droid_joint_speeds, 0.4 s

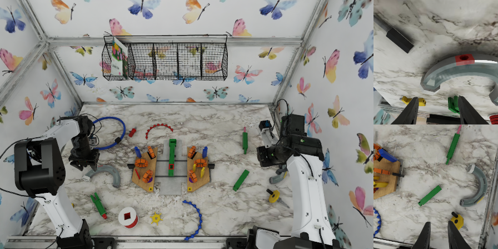R joints -12 69 73 -71 -9 -21, 255 -334 233, 42 8 -90, 18 -98 0, 25. L joints 8 111 80 -72 -6 5, 293 367 69, -24 9 -97, 2 -99 -10, 53. Camera -122 -60 883, 63 0 -78, 0 -100 0

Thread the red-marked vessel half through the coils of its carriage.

[0.00, 0.00, 0.00, 0.00, 0.00, 0.00, 0.73, -0.07, -0.06, -0.03, 0.08, 0.05, -0.75, 0.43]
